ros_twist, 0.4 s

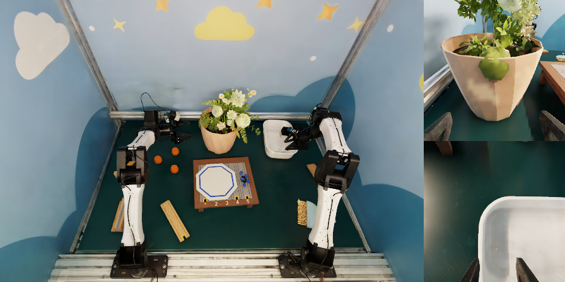R 499 -327 116, 17 51 -84, 99 -7 15, 41. L 572 162 141, 16 -98 -9, -99 -16 2, 92. Camera -125 58 890, 64 -1 -77, 0 -100 2

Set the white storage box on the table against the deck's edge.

right_twist: {linear: {x: 0.000, y: 0.000, z: 0.000}, angular: {x: -0.01, y: 0.00, z: 0.01}}
right_gripper: {position: 0.040}
left_twist: {linear: {x: 0.000, y: 0.000, z: 0.000}, angular: {x: 0.00, y: 0.00, z: 0.00}}
left_gripper: {position: 0.092}
